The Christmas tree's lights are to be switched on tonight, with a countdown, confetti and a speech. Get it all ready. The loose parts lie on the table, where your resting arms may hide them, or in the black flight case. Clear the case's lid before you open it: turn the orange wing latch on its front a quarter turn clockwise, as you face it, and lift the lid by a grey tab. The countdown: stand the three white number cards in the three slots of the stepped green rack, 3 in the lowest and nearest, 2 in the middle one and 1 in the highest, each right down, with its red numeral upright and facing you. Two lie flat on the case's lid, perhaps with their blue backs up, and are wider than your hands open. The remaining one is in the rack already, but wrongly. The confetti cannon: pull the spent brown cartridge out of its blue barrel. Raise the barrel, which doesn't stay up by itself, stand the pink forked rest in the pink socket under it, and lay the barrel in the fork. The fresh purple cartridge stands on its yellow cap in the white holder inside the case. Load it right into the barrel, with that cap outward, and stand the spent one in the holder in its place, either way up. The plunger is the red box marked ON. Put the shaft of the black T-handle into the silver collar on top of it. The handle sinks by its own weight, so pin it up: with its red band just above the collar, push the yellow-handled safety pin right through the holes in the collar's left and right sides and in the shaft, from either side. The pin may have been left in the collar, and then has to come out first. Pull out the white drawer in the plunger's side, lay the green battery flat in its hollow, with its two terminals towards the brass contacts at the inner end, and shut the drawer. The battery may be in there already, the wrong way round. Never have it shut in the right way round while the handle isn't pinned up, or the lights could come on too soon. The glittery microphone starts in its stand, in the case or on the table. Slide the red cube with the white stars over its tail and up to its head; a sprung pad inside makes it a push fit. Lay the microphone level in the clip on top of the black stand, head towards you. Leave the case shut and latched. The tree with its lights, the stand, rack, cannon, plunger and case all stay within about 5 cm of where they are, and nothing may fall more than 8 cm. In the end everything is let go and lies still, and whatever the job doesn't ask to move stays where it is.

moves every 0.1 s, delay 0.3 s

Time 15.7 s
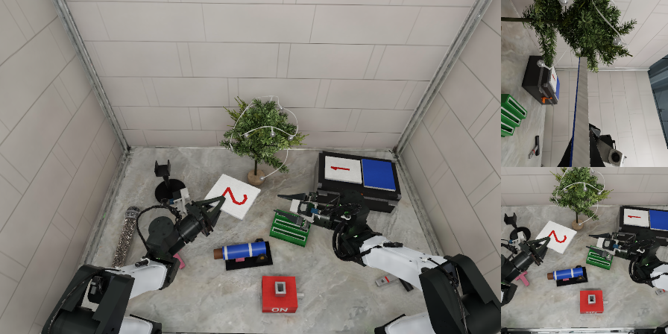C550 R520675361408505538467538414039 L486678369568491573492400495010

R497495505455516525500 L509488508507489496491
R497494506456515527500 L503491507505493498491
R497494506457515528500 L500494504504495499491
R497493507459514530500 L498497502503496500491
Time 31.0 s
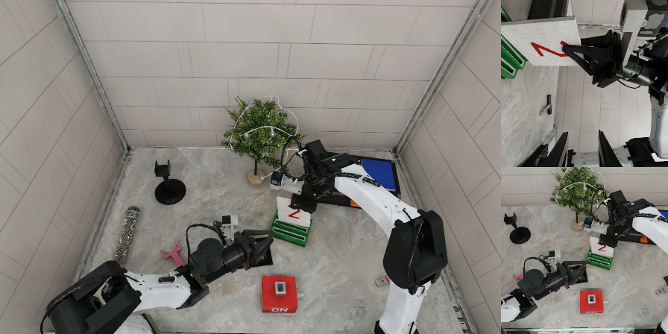C550 R536699373464592514466501406009 L519688344585507552503400508030

R502504497
R501502498
hold
hold
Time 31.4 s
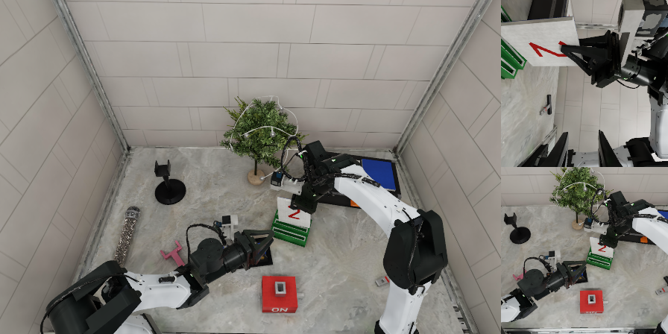C550 R536700373464592513466500406009 L519688344585507552503400508030

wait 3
R499502500
R498504500
R499505500
R499506500
R499506500
R498505500
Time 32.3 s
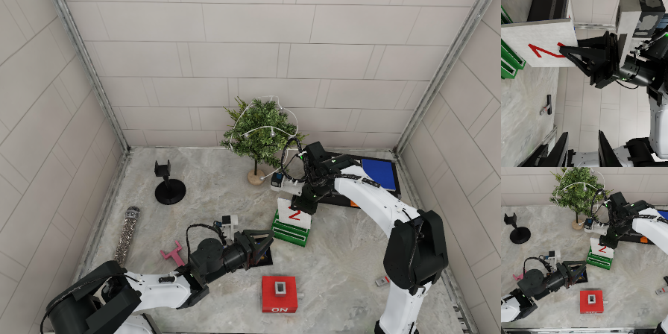C550 R536701373464592513465500406009 L519688344585507552503400508030

R497505501
R496504501
R494503502
R492503502
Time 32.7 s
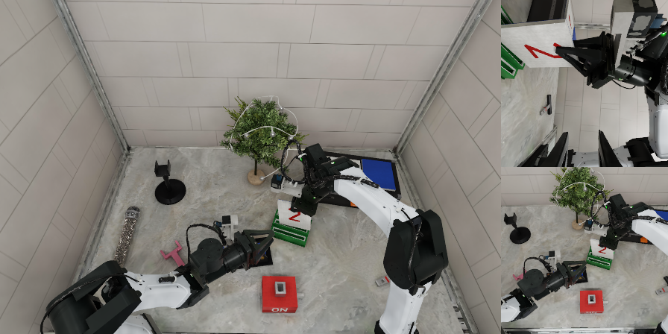C550 R536703372464593513465500406009 L519688344585507552503400508030

R491504503
R489504504
R490505505
R490506505
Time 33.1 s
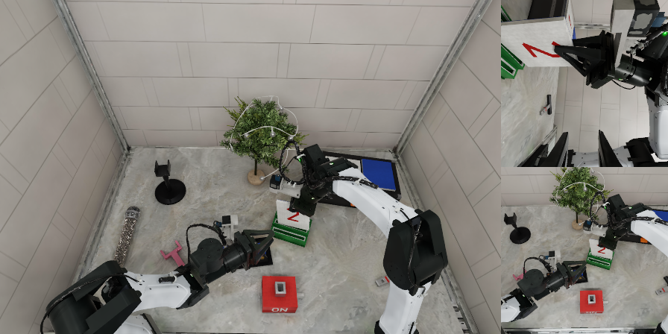C550 R535703372464592514465501406009 L519688344585507552503400508030

R493507506499499501492
R495509506
R496511506499500501492
R497513505
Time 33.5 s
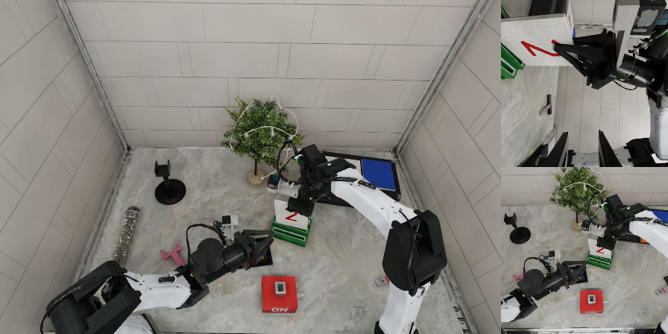C550 R534702372464592515465502406009 L519688344585507552503400508030

R498515504498500502492
R499517502
R500517501497499502492
R501517499497499501492
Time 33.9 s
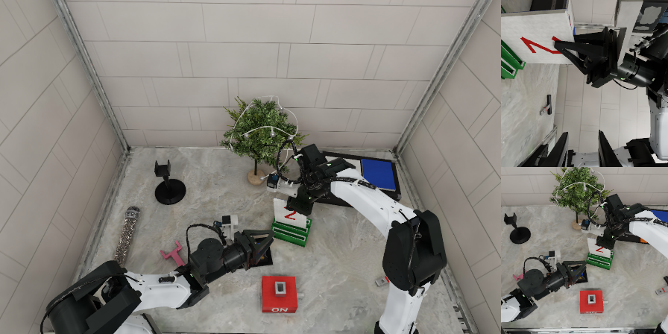C550 R533702374463592517465503406009 L519688344585507552503400508030

R502517498497499501492
R504517497496499501492
R506517496496500502492
R507517496496499502492
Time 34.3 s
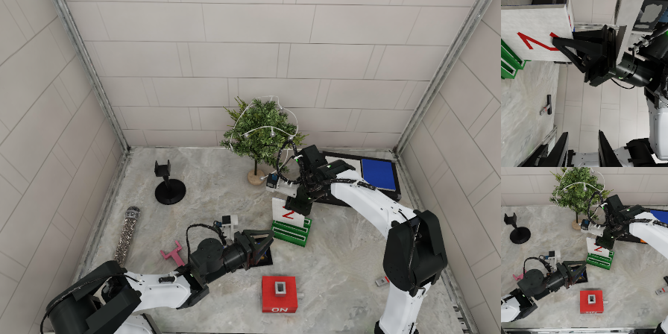C550 R532703374460590518466504406009 L519688344585507552503400508030

R507517496497499502492
R507517496496499501492
R507517496496499501492
R508517495496499501492
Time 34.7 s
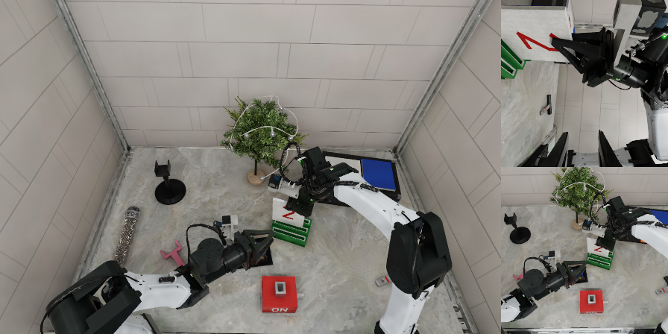C550 R533703374457588519465504406009 L519688344585507552503400508030

R508518495497499501492
R508518495497499501492
R509518495496499501492
R511520494495500500492
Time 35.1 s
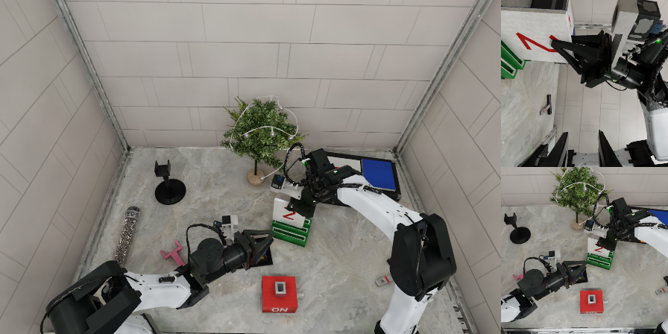C550 R533703374454586521465504406009 L519688344585507552503400508030

R510520495495500500492
R509521495494499498492
R508521495494499497492
R508522495494499497492
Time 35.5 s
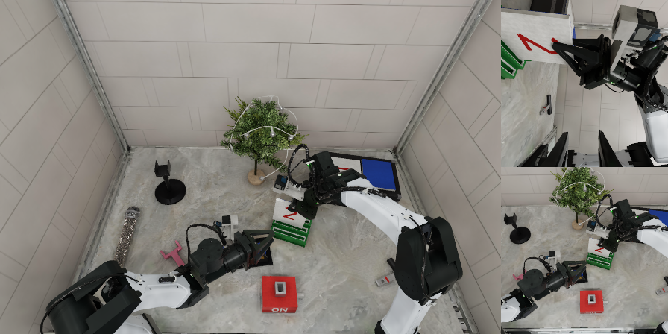C550 R534703373451584522465504406009 L519688344585507552503400508030

R508522495494500497492
R508522496494500497492
R507521496494500496492
R507522495494500496492
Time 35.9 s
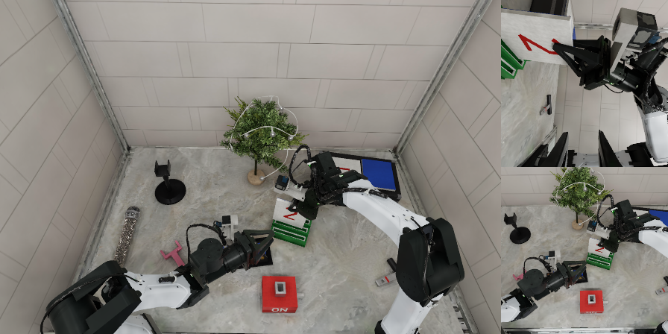C550 R534703373450584522465504406009 L519688344585507552503400508030

R507522495494500496492
R507521496494500496492
R507521496494500496492
R507521496494500496492
R507521496494500496492
R500500500500500500492
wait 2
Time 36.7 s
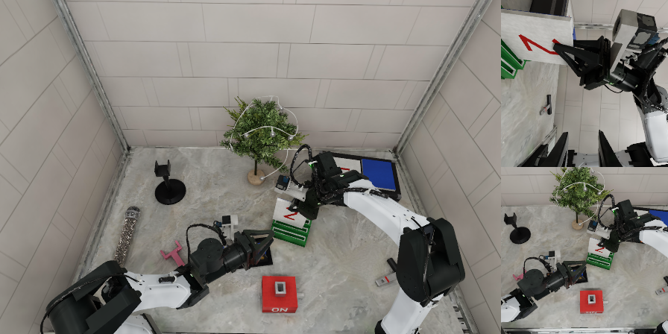C550 R534703373449583522466504406009 L519688344585507552503400508030

hold
R501497498
R502493497498500499492
R502490497
R502487499
R500487500499500498492
R498486503
R497486504501500498492
R496487505
R496486507501500498492
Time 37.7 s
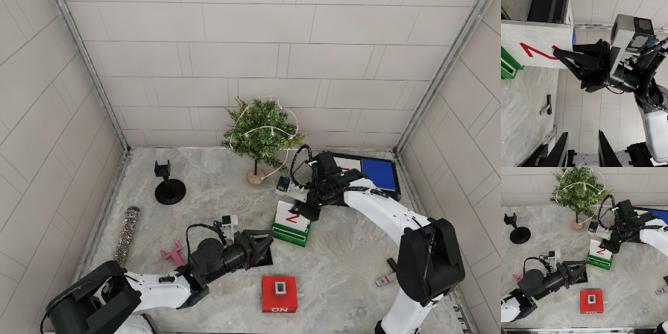C550 R536703371452586518466501406009 L519688344585507552503400508030

R495488507
R495489506500500498492
R494490505
R494490504500500498492
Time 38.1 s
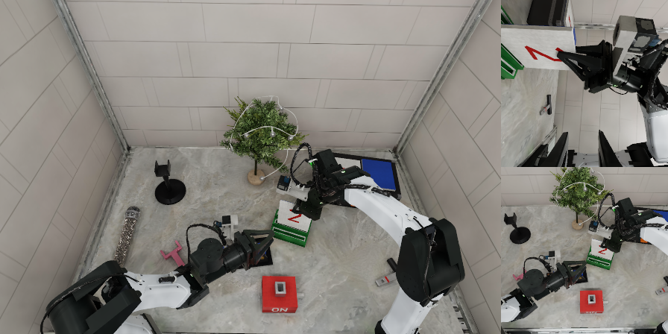C550 R537701371454587518465501406009 L519688344585507552503400508030

R493490504
R493490504500499498492
R492489504
R492489505500499498492
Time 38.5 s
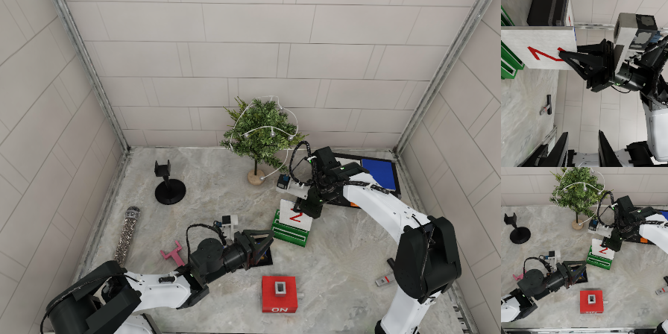C550 R538701371458589516464500407009 L519688344585507552503400508030

R493490503
R493490503500499498492
R494491503
R493490504500499498492
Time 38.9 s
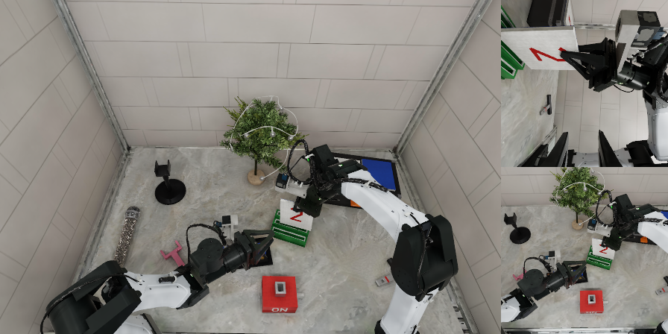C550 R538700371460591515465499406009 L519688344585507552503400508030

R493490504
R493490504500499498492
R493491503
R492491504
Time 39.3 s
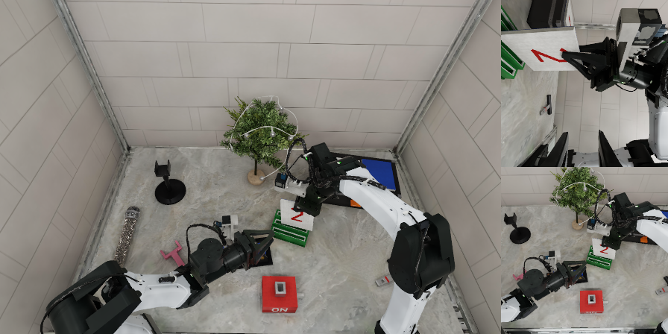C550 R538700371463592513465499406009 L519688344585507552503400508030

R492492504501500499492
R491493505
R492495505502500501492
R494499504
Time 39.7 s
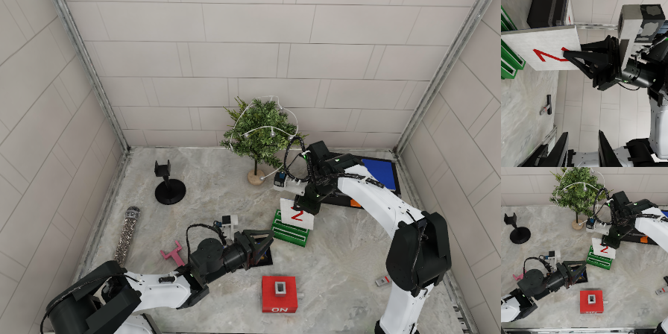C550 R538699371465593512465498406009 L519688344585507552503400508030

R495501504
R496503504
R496505503
R496505502
R496503502
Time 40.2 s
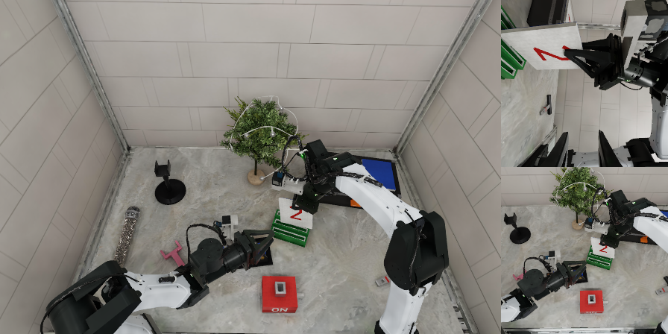C550 R537698372465593512465500406009 L519688344585507552503400508030

R496500503
R496500503
R497500502
R497501501
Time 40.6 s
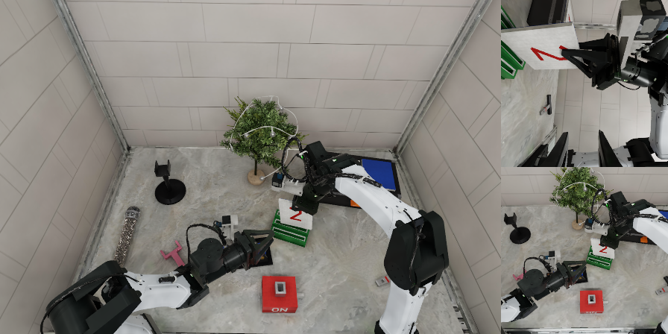C550 R537700372465593513465499406009 L519688344585507552503400508030

R498501500
hold
hold
hold
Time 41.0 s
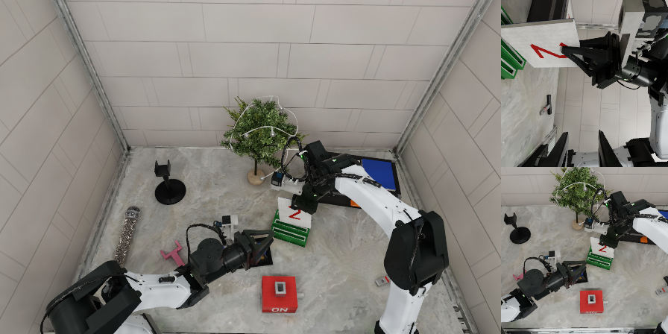C550 R536699373464592514465500406009 L519688344585507552503400508030

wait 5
R500501499
R499503500
R499504500
R499504500
R499504500
R499503501
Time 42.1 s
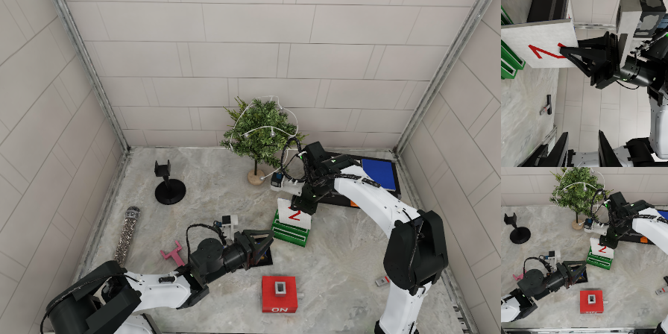C550 R536700372465593513465500406009 L519688344585507552503400508030

R498502502
R498503501
R497503501
R496503501
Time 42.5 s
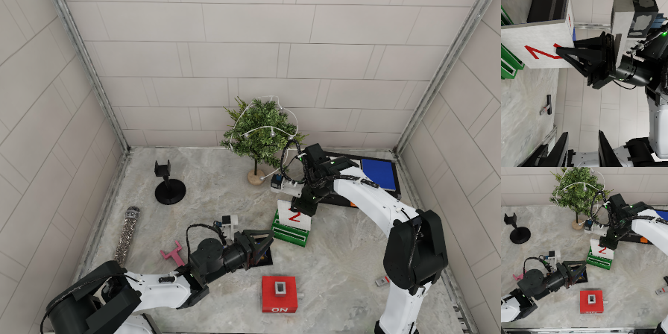C550 R536702372465593513465499406009 L519688344585507552503400508030

R494501502
R492501503
R491500503
R490498504
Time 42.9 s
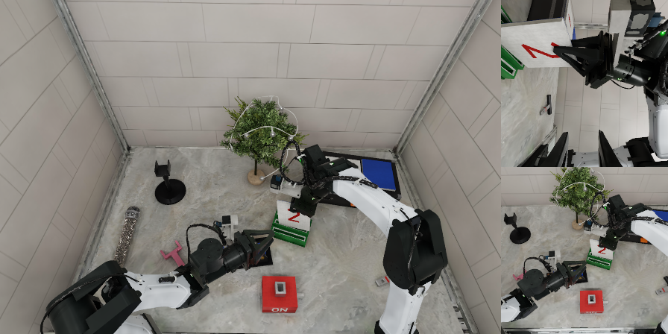C550 R535703372464593513465500406009 L519688344585507552503400508030

R491496504
R493495504
R496495503502500502492
R498496503
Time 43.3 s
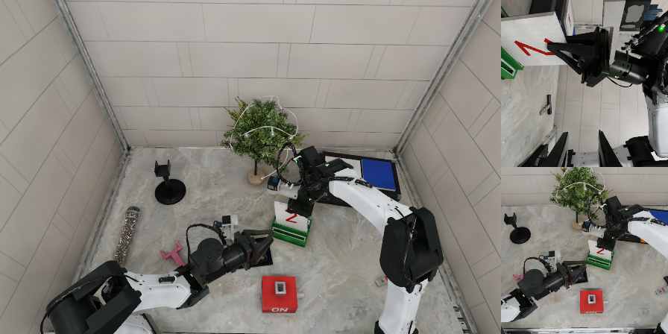C550 R533706373465593512465499406009 L519688344585507552503400508030

R498498503
R499499503502500502492
R499500503502500503492
R499500503502500503492
R499498502502500504492
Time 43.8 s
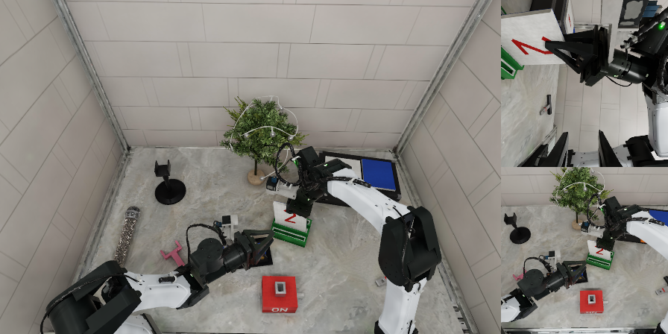C550 R533706373465593512465499406009 L519688344585507552503400508030

R500498502502500505492
R500499502503500505492
R500499502503499505492
R501498502503499505492
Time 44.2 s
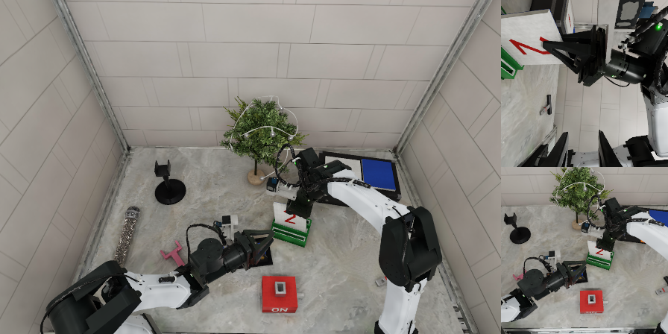C550 R533707373464592513465500406009 L519688344585507552503400508030

R502498502502499506492
R502498501503499506492
R501498500503498506492
R502498500503498505492
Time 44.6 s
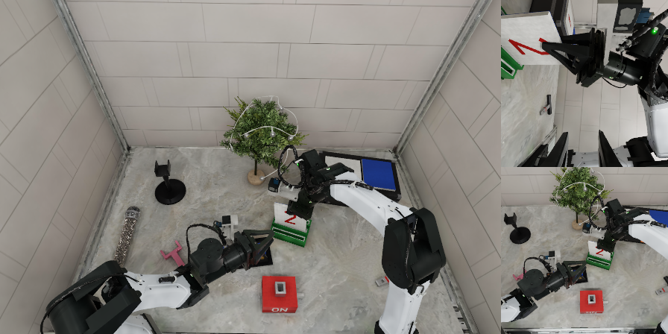C550 R534708373462591514465500406009 L519688344585507552503400508030

R503498500503498505492
R504498500503499505492
R504498500503499505492
R505498499503499504492
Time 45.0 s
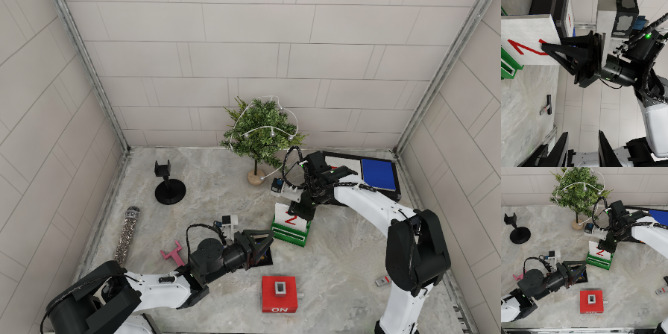C550 R535708373457589515465499406009 L519688344585507552503400508030

R506499498502499503492
R506499498502499502492
R505498499
R503498498
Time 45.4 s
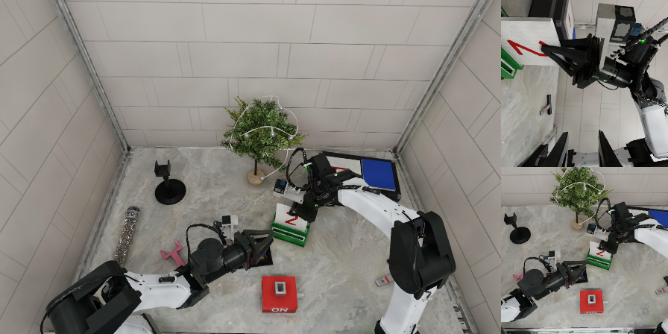C550 R535709372454587517465499406009 L519688344585507552503400508030

R503498498
R503498498
R504498498
R503498498
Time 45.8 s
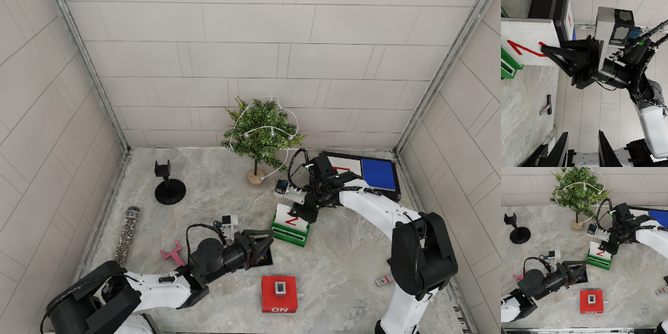C550 R536709372453587517465499406009 L519688344585507552503400508030

R503498498
R502498499
R502498499
R502497499
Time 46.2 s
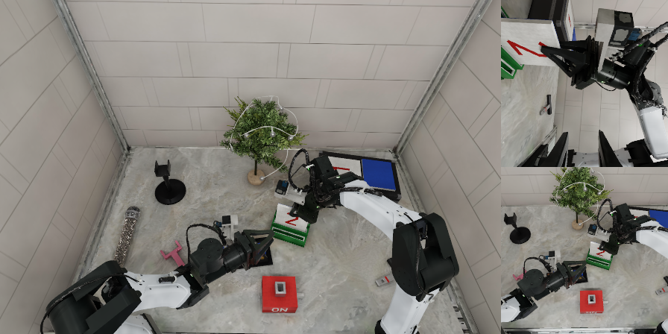C550 R536709372452586517466500406009 L519688344585507552503400508030

R502497500
R501497500
R501497500
R501497500
R500497500
R500498500
R500498501
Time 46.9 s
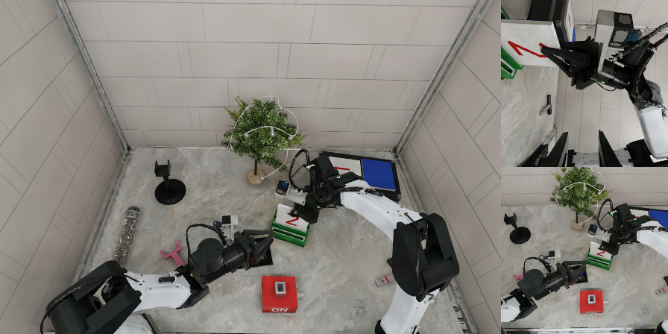C550 R536709372452586517466500406009 L519688344585507552503400508030

R500498501
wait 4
R500499501500500500514
R500499501500500500510
R500499501500500500508
R499498504
R498498505
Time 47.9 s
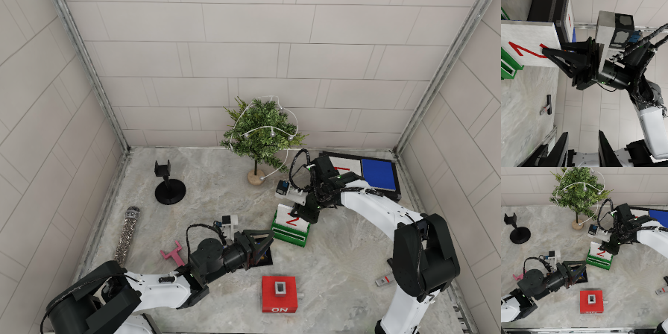C550 R537709371453587516466499406020 L519688344585507552503400508030

R498498505
R498498505
R498498504
R498499504
R499500503
hold
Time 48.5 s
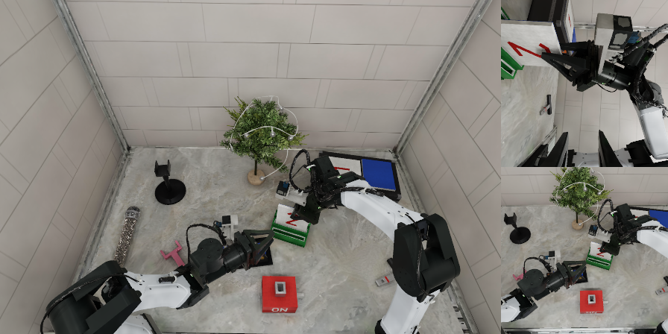C550 R537708371453587516466499406019 L519688344585507552503400508030

hold
hold
R500502499
hold
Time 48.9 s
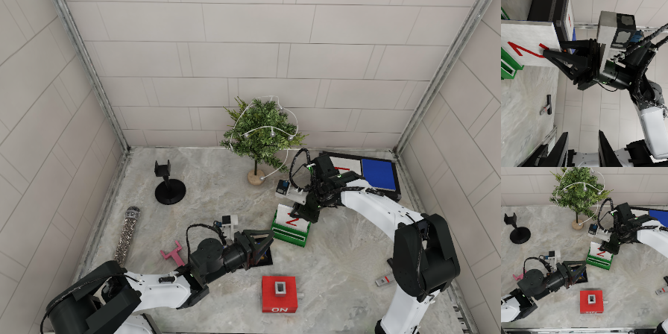C550 R536708372453586517466500406019 L519688344585507552503400508030

R500502499
R500502499
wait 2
R507493494498500499500
R514485488497499499500
R521474488498499498500
R524463489
R531466502503500496500
R539475512504502493500
R552490524504503488500
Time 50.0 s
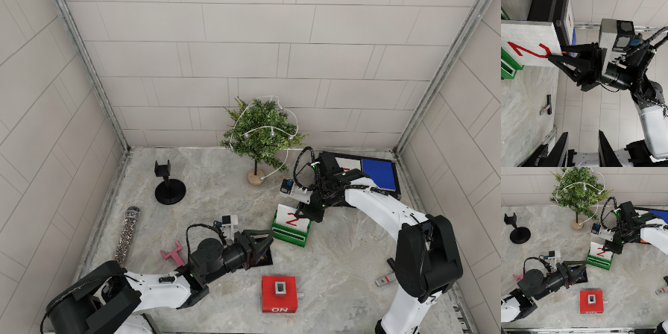C550 R542704371454588516465499406019 L519688344585507552503400508030

R561499533504504484500
R564507541504503482481
R565514544504503481481
R563516545504500481494
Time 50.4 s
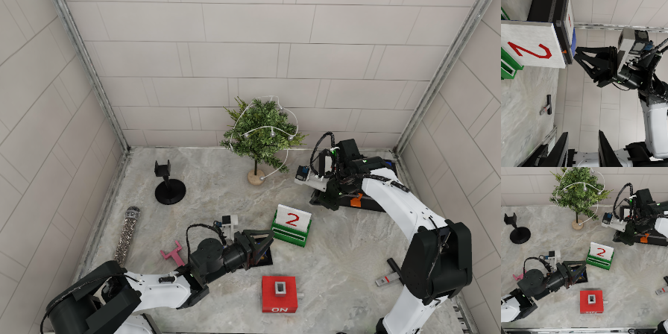C550 R556694380461588526461510409019 L519688344585507552503400508030

R562513548505498481500
R561510551507496481500
R560509552507494481500
R561510551508493481500
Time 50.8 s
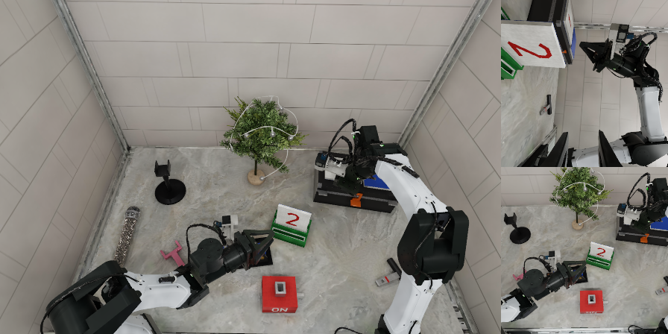C550 R577696396478591534459523412000 L519688344585507552503400508030

R561510552509492480500
R562511549509492480500
R563511549510493479500
R557513544508494481500
